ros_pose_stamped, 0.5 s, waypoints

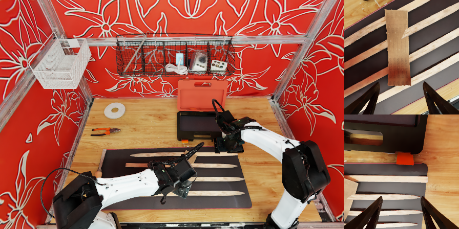R 330 -172 76, 18 -2 -98, 0 -100 2, 72. L 185 56 66, 36 -19 -92, -47 -88 0, 84. Camera -124 69 875, 65 0 -76, -1 -100 -1
right_pose: {position: {x: 0.3301, y: -0.1723, z: 0.0763}, orientation: {x: 0.996, y: -0.001, z: 0.090, w: 0.008}}
right_gripper: {position: 0.0720}
left_pose: {position: {x: 0.1847, y: 0.0556, z: 0.0662}, orientation: {x: 0.950, y: -0.236, z: 0.200, w: 0.048}}
left_gripper: {position: 0.0842}

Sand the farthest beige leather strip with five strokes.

right_pose: {position: {x: 0.3299, y: -0.1720, z: 0.0765}, orientation: {x: 0.996, y: -0.001, z: 0.090, w: 0.008}}
right_gripper: {position: 0.0717}
left_pose: {position: {x: 0.1902, y: 0.0586, z: 0.0364}, orientation: {x: 0.950, y: -0.228, z: 0.211, w: 0.038}}
left_gripper: {position: 0.0779}
